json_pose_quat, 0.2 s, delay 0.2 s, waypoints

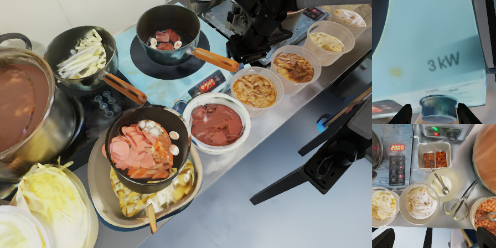R 267 -270 314, 46 2 -89, 1 -100 -1, 92. L 369 248 80, 24 11 -97, -28 -94 -18, 53. Camera 111 665 591, 34 -29 -89, -64 -76 0
{"right": {"position": [0.267, -0.270, 0.314], "rotation": [0.008, -0.972, -0.006, -0.236], "gripper": 0.092}, "left": {"position": [0.369, 0.248, 0.080], "rotation": [0.073, -0.980, 0.152, -0.109], "gripper": 0.053}}

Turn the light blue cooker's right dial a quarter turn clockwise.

{"left": {"position": [0.367, 0.247, 0.079], "rotation": [0.013, -0.996, 0.025, -0.083], "gripper": 0.052}}
